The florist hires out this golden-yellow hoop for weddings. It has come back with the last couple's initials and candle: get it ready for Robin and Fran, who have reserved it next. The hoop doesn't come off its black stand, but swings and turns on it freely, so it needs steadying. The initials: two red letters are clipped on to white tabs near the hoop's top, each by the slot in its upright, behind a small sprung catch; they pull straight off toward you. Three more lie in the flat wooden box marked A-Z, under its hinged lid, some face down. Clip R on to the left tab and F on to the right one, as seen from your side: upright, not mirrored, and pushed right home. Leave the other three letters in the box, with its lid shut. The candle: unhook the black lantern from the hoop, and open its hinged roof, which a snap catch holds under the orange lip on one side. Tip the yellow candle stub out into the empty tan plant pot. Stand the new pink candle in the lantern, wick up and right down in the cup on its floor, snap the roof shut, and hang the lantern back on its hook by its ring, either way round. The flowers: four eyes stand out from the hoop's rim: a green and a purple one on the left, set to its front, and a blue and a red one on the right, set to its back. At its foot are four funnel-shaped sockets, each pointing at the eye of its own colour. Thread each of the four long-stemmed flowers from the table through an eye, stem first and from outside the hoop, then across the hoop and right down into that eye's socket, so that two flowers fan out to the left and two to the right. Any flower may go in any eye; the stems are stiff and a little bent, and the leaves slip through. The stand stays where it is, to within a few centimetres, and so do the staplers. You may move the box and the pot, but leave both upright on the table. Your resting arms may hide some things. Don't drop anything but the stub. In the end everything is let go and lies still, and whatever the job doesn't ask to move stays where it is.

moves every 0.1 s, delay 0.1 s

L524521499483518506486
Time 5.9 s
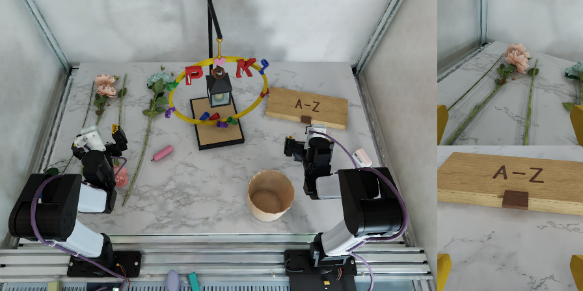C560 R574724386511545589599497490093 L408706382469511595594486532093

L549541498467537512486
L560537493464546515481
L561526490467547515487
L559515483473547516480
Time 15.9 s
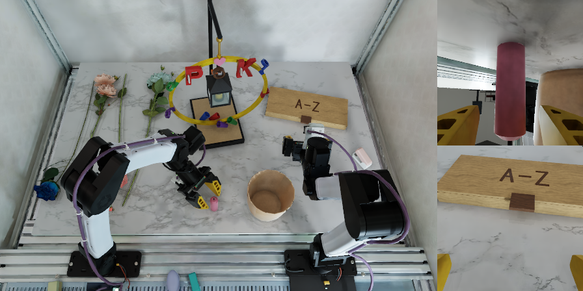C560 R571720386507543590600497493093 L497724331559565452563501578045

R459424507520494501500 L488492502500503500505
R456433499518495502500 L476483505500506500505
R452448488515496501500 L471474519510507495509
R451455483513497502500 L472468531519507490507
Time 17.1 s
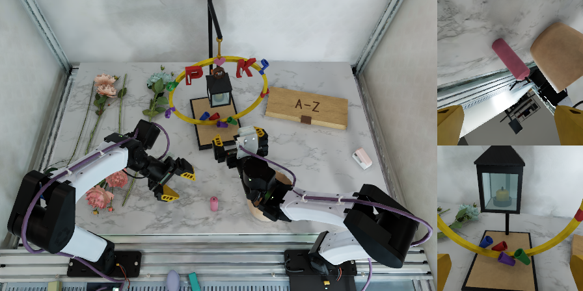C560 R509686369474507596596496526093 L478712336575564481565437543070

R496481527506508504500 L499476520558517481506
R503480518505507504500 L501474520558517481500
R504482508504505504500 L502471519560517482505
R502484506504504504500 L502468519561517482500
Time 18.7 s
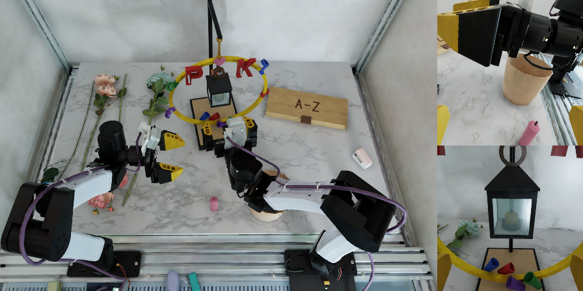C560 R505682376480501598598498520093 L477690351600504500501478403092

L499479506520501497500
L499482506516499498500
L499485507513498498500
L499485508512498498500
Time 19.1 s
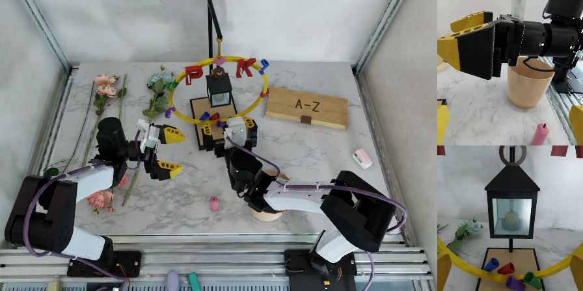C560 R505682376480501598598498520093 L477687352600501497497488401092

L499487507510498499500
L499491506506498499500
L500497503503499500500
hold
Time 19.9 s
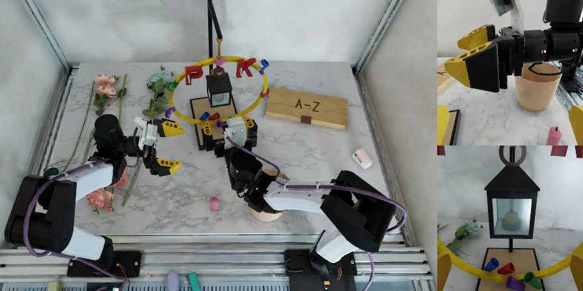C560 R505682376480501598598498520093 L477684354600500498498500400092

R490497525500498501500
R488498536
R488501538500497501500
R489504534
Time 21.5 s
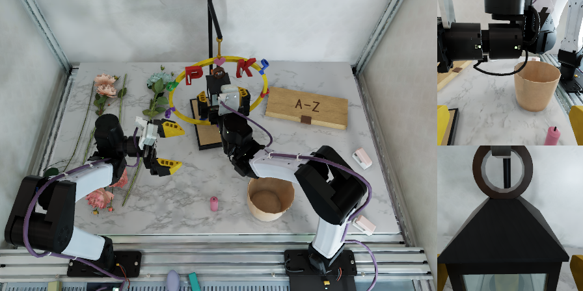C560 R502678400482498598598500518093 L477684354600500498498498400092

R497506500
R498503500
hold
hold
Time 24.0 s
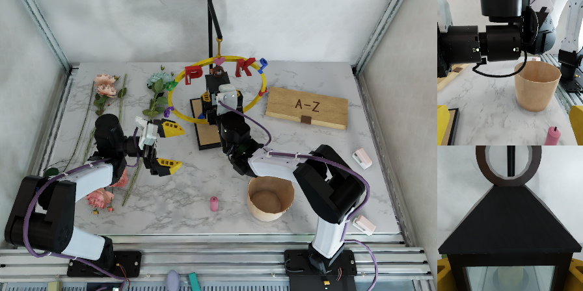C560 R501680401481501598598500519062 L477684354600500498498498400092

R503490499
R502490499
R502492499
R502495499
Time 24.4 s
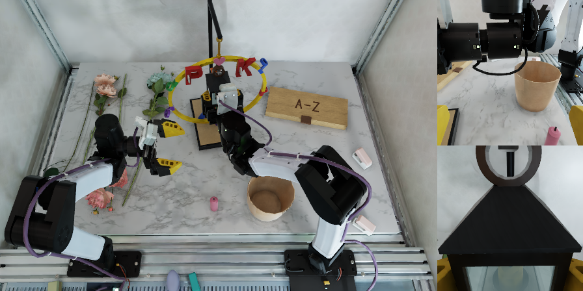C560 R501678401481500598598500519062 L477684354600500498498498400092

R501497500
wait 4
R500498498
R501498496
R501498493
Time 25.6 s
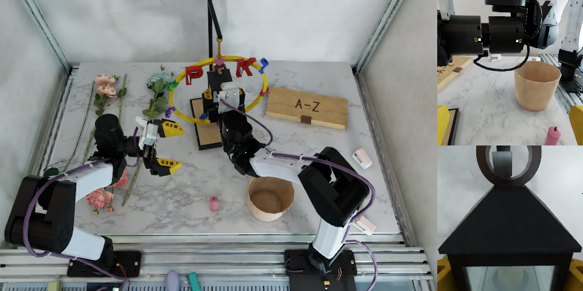C560 R502676400482499598598501518062 L477684354600500498498498400092

R501506487
R501507486
R501507486
R501507487
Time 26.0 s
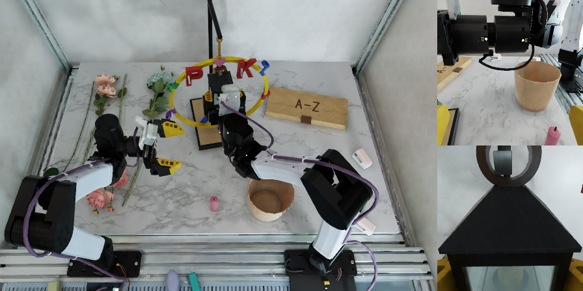C560 R502676398482499598598500518062 L477684354600500498498498400092

R501507487
R501507486
R501507487
R501508490
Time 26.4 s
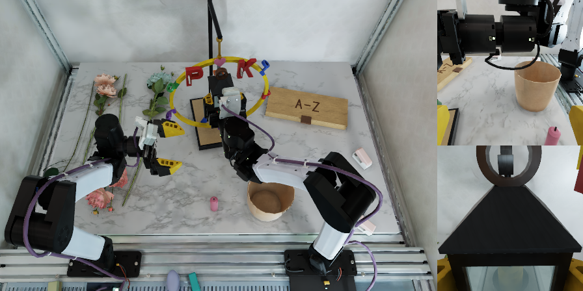C560 R503675395482498598598500518062 L477684354600500498498498400092

R501508493
R501508494
R501510494
R500513494498498499490
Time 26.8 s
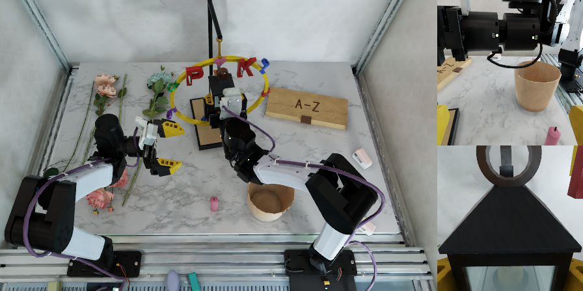C560 R503674394482497598598501518062 L477684354600500498498498400092

R499513496498499498490
R499509498
R498504499
R499503500
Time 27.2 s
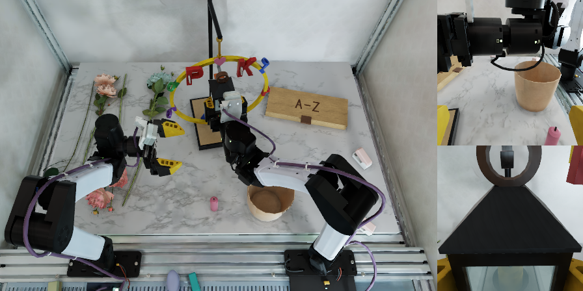C560 R503676393482498598598501518062 L477684354600500498498498400092

R499503500
R499503500
R499503500
R499503500
R499502500
R500502500
R500502501
R500502501
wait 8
R493503481499492499490
R486504462499485499490
R485503451499475499490
R486493450500466501490
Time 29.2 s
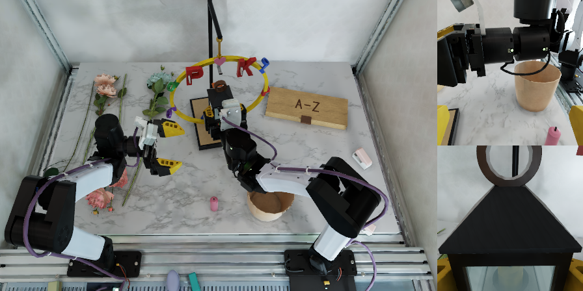C560 R502681389478502597597498522062 L477684354600500498498498400092

R491488458501462502490
R490492461501460502490
R490497464500459501490
R488500462499458500490
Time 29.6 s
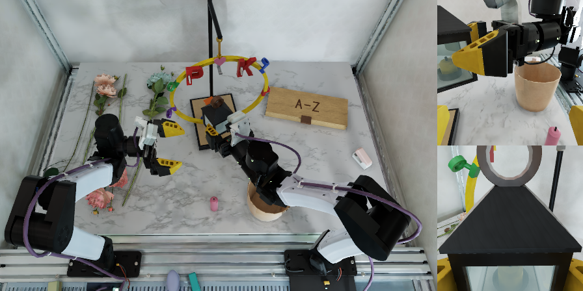C560 R500680374444502583583499556062 L477684354600500498498498400092

R489497461500457500490
R491493460501457501490
R493492460501457501490
R495493459501457501490
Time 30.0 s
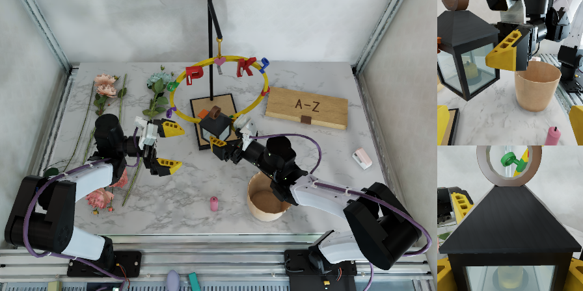C560 R500681368421502561561500579062 L477684354600500498498498400092

R496494458501457501490
R497494459502457501490
R497498469500463501490
R497500480500470501490
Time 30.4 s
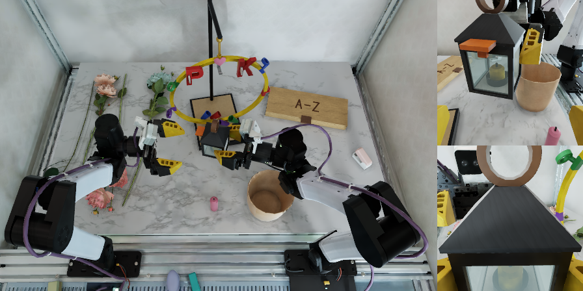C560 R500682358404502527528501596062 L477684354600500498498498400092

R497495489501480502490
R498491493501487502490
R499488497501493502490
R500488501501496502490
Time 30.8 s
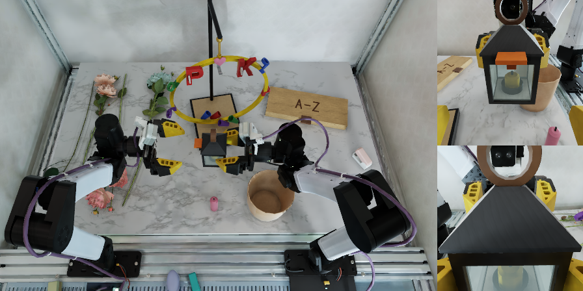C560 R499684353400502504504503600062 L477684354600500498498498400092

R500490504
R500491505
R500494505
R501498503
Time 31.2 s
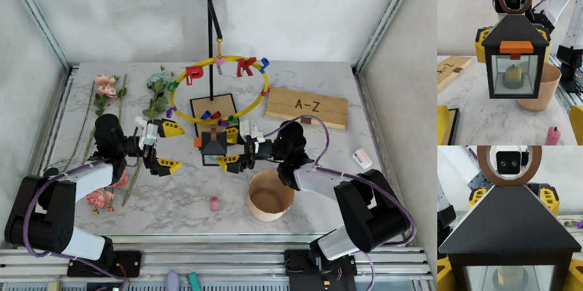C560 R499682353400500501501501600062 L477684354600500498498498400092

hold
hold
hold
hold
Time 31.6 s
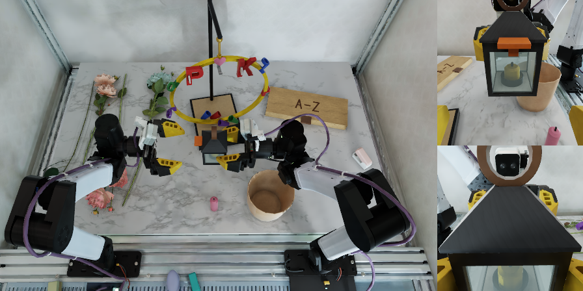C560 R499681353400500501501502600062 L477684354600500498498498400092

L513498503499496499500
L527496507499493498500
L535497505498494498500
L535501503496496498500
L528504506495496499500
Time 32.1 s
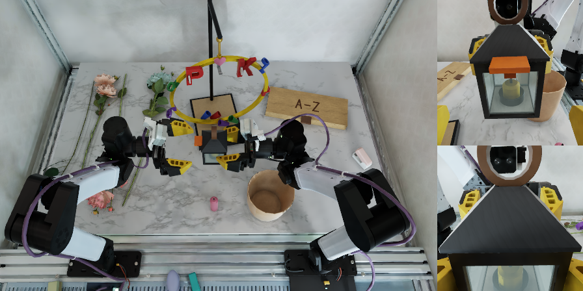C560 R499681353400500501501502600062 L485682353600499499499501400092

L523505508495496500500
L521502507497497500500
L520502505497499500500
L514505505496499500500
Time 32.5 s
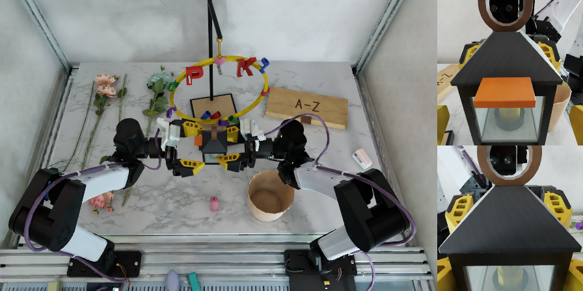C560 R499681353400500501501502600062 L492681353600498500500501400092

L508506505496499500500
L503506506496498500500
L503505505497499500500
L503505504497499501500
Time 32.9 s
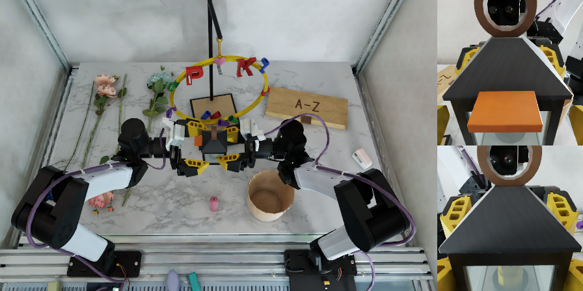C560 R499681353400500501501503600062 L494681353600498500500500400092

L503506504497499501500
L502505503497499501500
L501504502
L501502501
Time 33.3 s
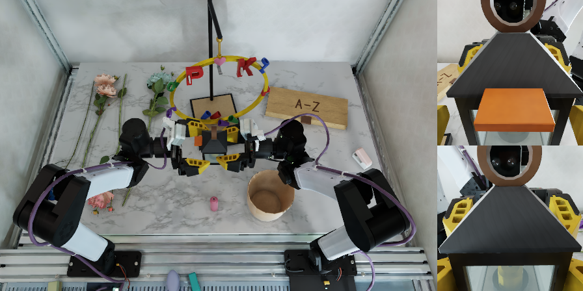C560 R499681353400500501501503600062 L495682354600498501501499400092

hold
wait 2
L500502500
L500502500499500500460
L500502500499500500460
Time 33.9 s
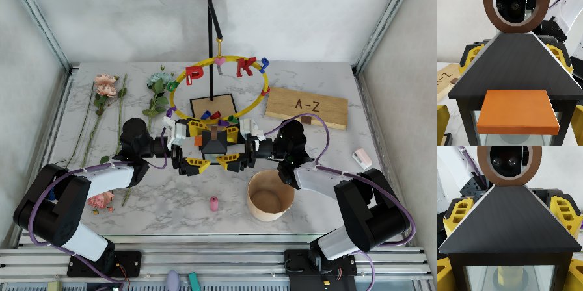C560 R499681353400500501501503600062 L495682354600498501501498400082

L500502500499500500460
R499500497 L499501501500500500460
R499500498 L499501501500500500460
R499500498 L499501501500500500460
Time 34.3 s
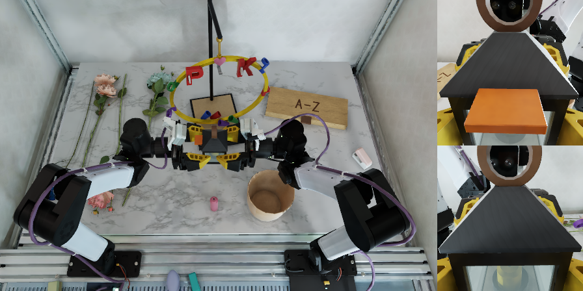C560 R499681354400500502502503600062 L495682354600498501501498400061

R499500498
R499500498
R499499498
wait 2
R500499499501500500527
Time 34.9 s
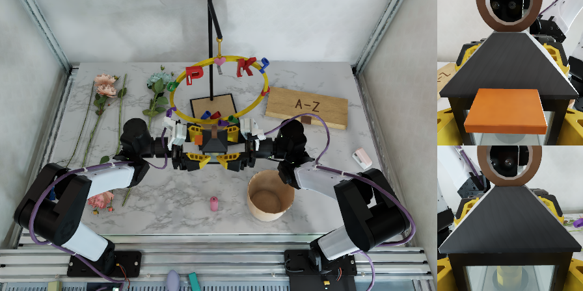C560 R499681354400500502502503600062 L495683354600498501501497400061

R500499499501500500527
R500499499501500500524
L500497498
L499495498
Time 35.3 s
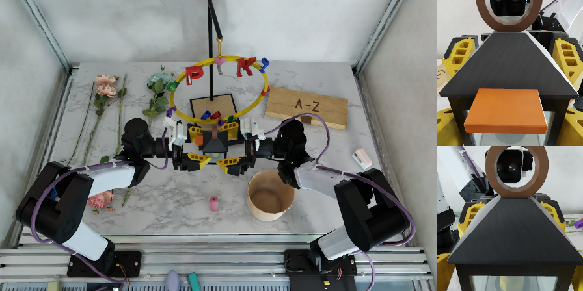C560 R499681354400500502502503600088 L495684354600499501501496400061

L499495498
R502510498496501491500 L499495498
R503520496491501482500 L500496497
R505514495491501477500 L500496498
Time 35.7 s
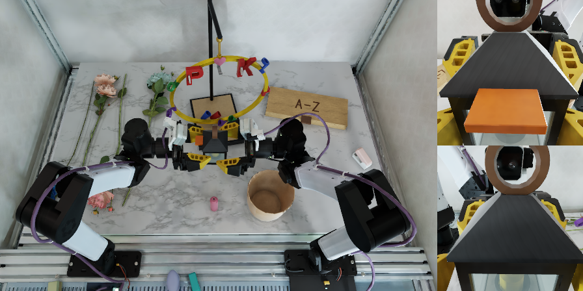C560 R499682354400501502502502600088 L495684354600499501501496400061

R506511494492502476500 L499496498
R507512493491502474500 L499496498
R508514490490502472500 L499496498
R508511490490502471500 L500497499
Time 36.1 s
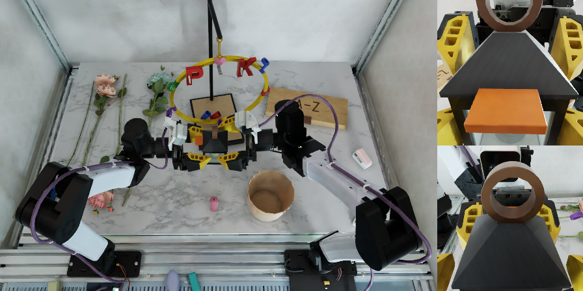C560 R499677355402521503503502600088 L495683354600499501501496400061

R510506488491502470500
R511506488491501469500
R512508489491501468500
R508510492490501469500
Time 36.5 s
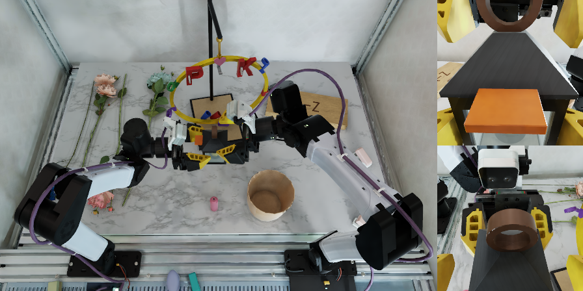C560 R500668355409541505505499600088 L495683354600499501501497400061

R506507493490502471500
R498498498494501479477
R491490502498501485477
R489504498496500489479
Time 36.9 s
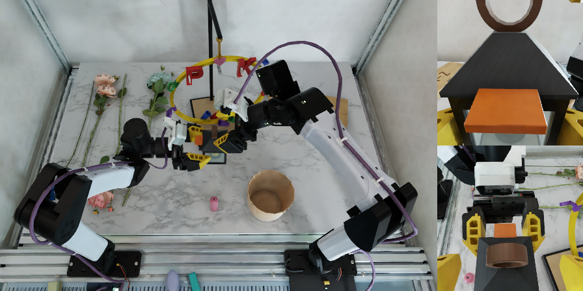C560 R498662356418557506506498600077 L495683354600499501501497400061

R490520494493500491491
R496528493491500491495
R499526496492501493500
R501524498492502493500
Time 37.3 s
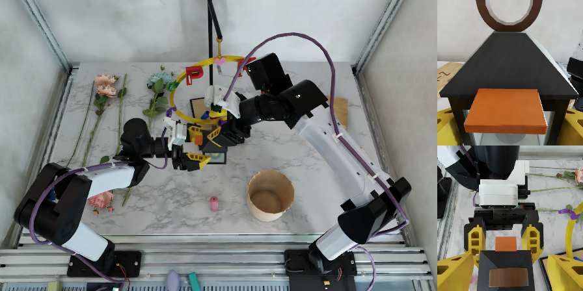C560 R494659355421561506504495600057 L495683354600499501501497400061

R501522498492502494500
R500522497492501494500
R500522497492501495500
R500520497493501495500
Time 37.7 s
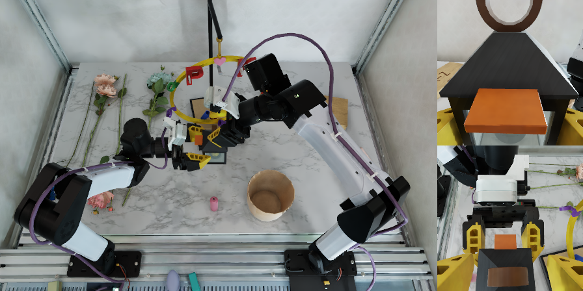C560 R494660355422562506504496600057 L495683354600498501501497400061

R501514498494501497500
R501507499497501498500
R500502499
hold
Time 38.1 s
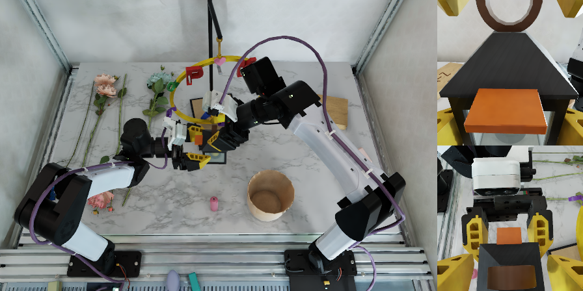C560 R494665355424565503505501600057 L495683354600498501501497400061

hold
hold
hold
R500499500500500500495
R500499500500500500495
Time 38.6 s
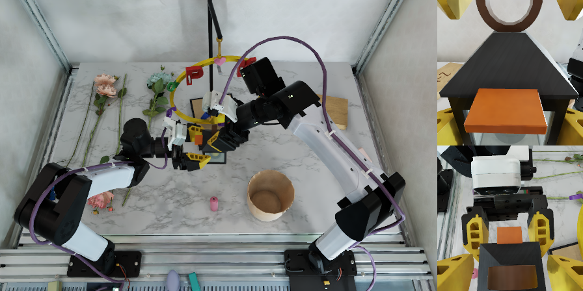C560 R494665355425566503505501600056 L495683354600498501501497400061

R500499500500500500495
R500499500500500501495
R500499500500500501495
R500499500500500501495
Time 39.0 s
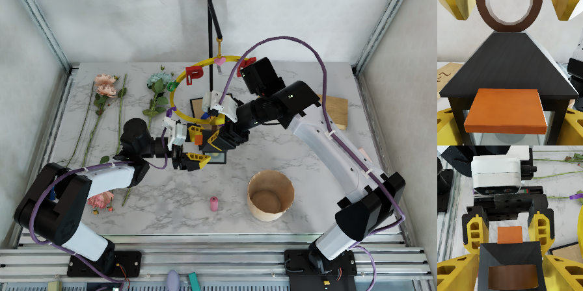C560 R494665355425566503505502600049 L495683354600498501501497400061

R500498500500500501495
R500498500501500501495
R500498500501500501495
R500498500501500501495
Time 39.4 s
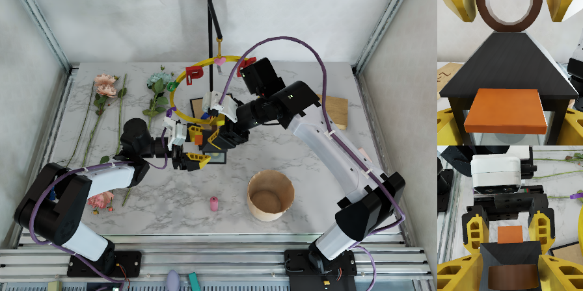C560 R495665355425566503505502600042 L495683354600498501501497400061

R500497501501500501495
R500496501501500501495
R500496501501500501495
R500497500501500501495
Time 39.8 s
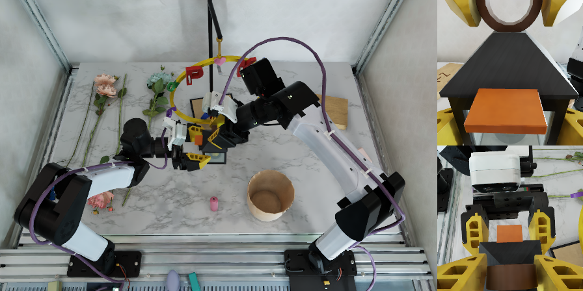C560 R495666355425566503505502600035 L495683354600498500500498400061

R500497500501500501495
R500497500501500501495
R500497500501500501495
R498492500501499505507
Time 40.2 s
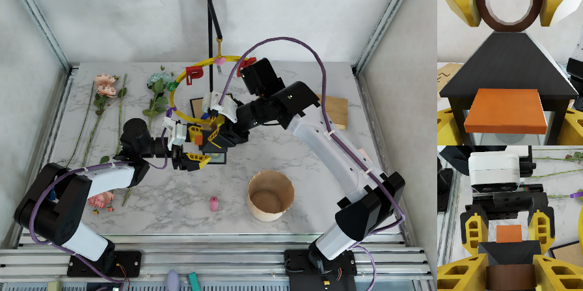C560 R495666355425566503505502600034 L495683354600498500500498400061

R497487501502498509500
R495482501502498513500
R493477500503497517500
R495472501503497522500
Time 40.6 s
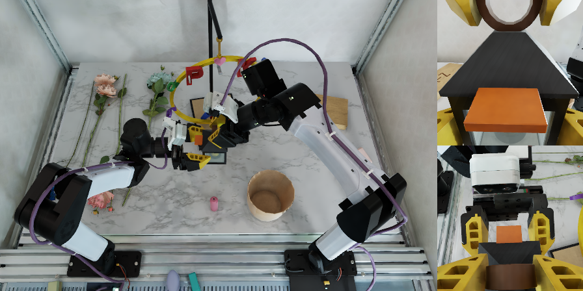C560 R495665355423563503505502600034 L495683354600498500500498400061

R497466502504497526500
R500463502504497529500
R503461502505497531500
R505461502506498532500
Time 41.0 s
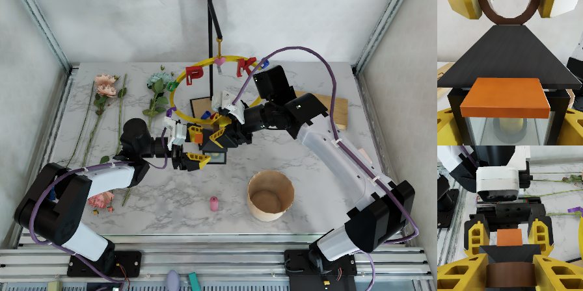C560 R496664355413549502504503600034 L495682354600498500500497400061

R507461502507498532500
R510474498504497527500
R513488494501497522500
R518493493501497515500
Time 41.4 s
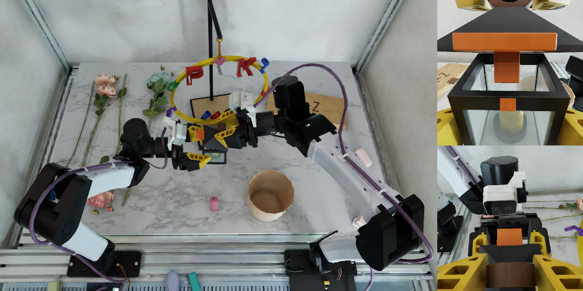C560 R498662355404528503504504600034 L495682354600498500500497400061

R522498494501497510500
R525500497501497506500 L498498501
R528504499502499503500 L497498502
R521504500 L497498502
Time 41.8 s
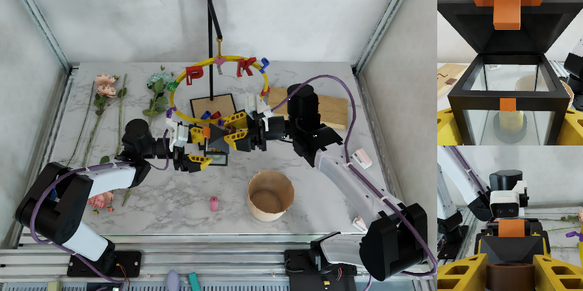C560 R504662353401515500501504600034 L496683353600499499499498400061

R518508501 L497498502
R517511502 L497498502
R518514502501502500500 L497498502
R515513501 L498498501
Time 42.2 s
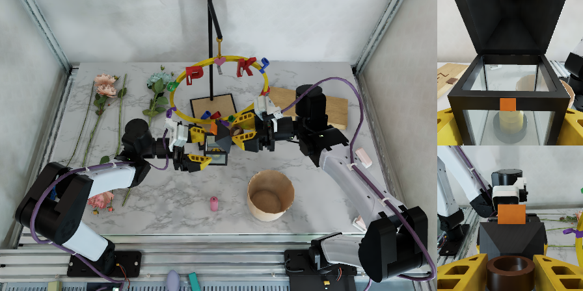C560 R508662354401513500500503600034 L496683353600499499499498400061

R512513500 L499498500
R509512500500501499500 L499497500
R509513500 L499496500
R510515501499502499500 L499496500
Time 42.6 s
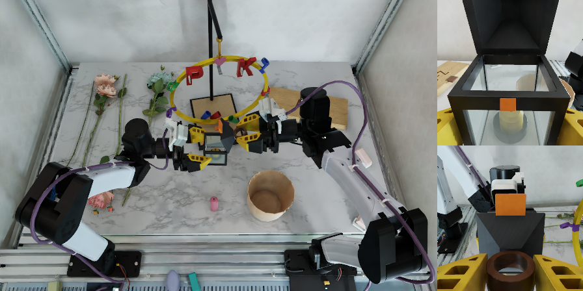C560 R511665354401513502502503600034 L496684353600499500500497400061

R510517501 L499496500
R509516501 L499496499
R507514501 L500496499
R505512500 L500496499
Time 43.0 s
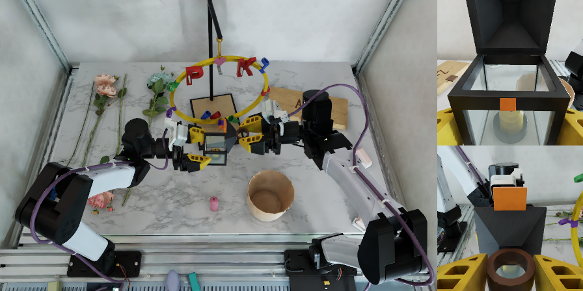C560 R513666354401513503503504600034 L496684354600499500500496400061

R505511500 L500496499
R504510500 L500496499
R504509500 L500496499
R503509500 L500496499
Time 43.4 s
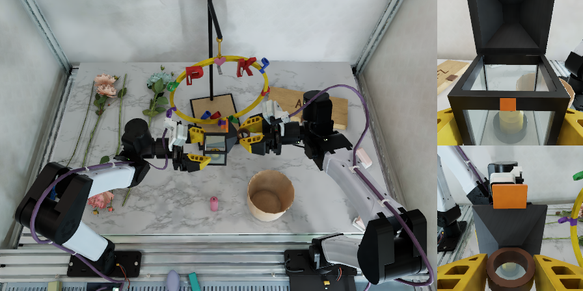C560 R513667354401513503504504600034 L496684354600499500500496400061

R503508500 L500496499
R502507500 L500496499
R501506500 L500496499
R501506500 L500496499
